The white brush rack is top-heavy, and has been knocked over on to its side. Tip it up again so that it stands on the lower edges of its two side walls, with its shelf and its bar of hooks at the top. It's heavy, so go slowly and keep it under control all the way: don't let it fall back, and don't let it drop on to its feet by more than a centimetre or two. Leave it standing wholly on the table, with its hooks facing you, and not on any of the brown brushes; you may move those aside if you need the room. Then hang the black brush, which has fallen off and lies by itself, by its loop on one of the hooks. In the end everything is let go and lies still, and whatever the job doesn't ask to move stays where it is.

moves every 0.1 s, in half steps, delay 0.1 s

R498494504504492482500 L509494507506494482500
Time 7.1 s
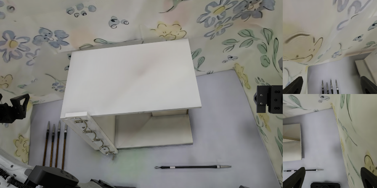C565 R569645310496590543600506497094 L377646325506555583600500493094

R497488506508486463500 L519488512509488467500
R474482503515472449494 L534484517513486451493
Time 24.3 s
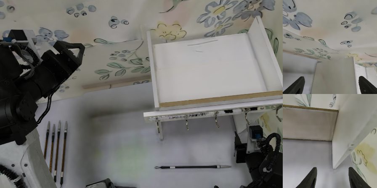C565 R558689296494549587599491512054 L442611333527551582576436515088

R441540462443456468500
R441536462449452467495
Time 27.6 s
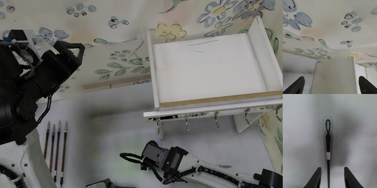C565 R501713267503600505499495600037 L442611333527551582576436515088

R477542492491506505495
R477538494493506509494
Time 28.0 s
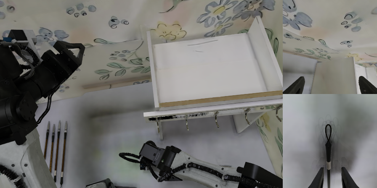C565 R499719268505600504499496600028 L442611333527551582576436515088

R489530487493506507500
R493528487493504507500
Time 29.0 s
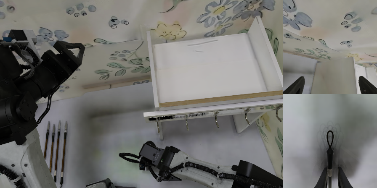C565 R499720267504600502499498600018 L442611333527551582576436515088

R495542491497504506490
R494538495499506506488
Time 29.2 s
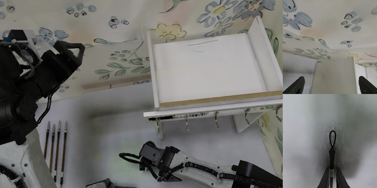C565 R499720266504600500499500600010 L442611333527551582576436515088

R494532501501506506493
R494520501501506506495
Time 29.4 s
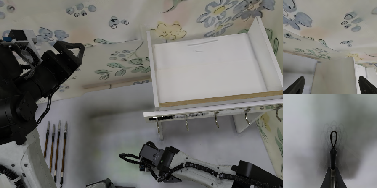C565 R499720266504600499499501600006 L442611333527551582576436515088

R494508501501506506495
R497492508506508505495
R500474516512512503495
R493454527527514509495
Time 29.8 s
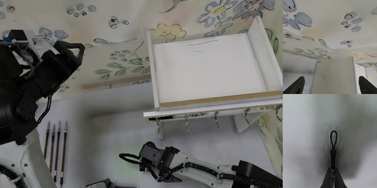C565 R499720266504600500499500600006 L442611333527551582576436515088

R486432535545516514495
R474404536560516526495
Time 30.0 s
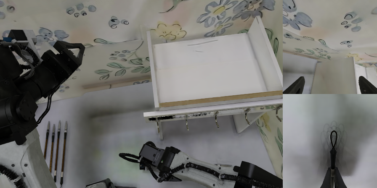C565 R499718268504600506501494600006 L442611333527551582576436515088

R469388531569516535495
R471386531570520543495
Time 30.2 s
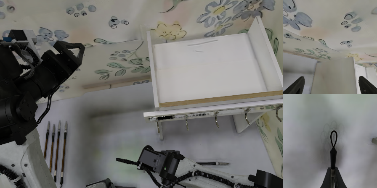C565 R496711270498598520502480598006 L442611333527551582576436515088

R475392532569522549495
R481398532567526555495
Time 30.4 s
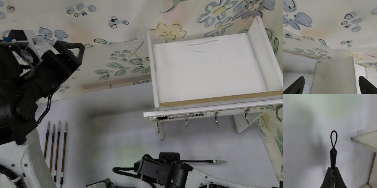C565 R494703271489593536506464593006 L442611333527551582576436515088

R479398532564528561495
R475392534562532568495
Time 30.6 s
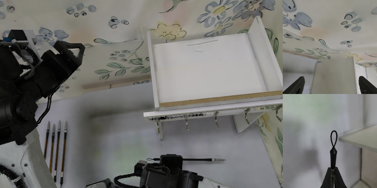C565 R493695273479582553514449585006 L442611333527551582576436515088

R473384531561534574495
R477382528556536580495
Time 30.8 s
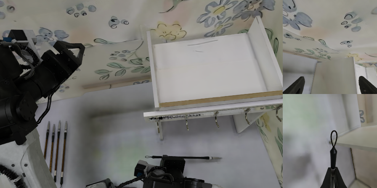C565 R491688274472570565525440576006 L442611333527551582576436515088

R482380524554536586495
R486380519547538589495
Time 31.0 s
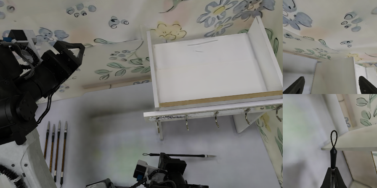C565 R489683275467560573535436568006 L442611333527551582576436515088

R491380513541540593495
R495386508531540597495
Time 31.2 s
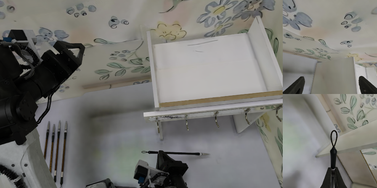C565 R487676276464546581549435558006 L442611333527551582576436515088

R502396504524538601495
R510406505516536602495
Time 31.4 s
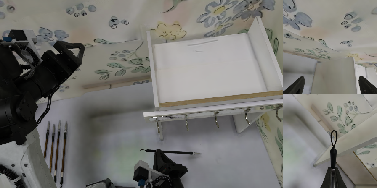C565 R486667277463529588567443547006 L442611333527551582576436515088

R514414505508534605495
R517422508502530603495
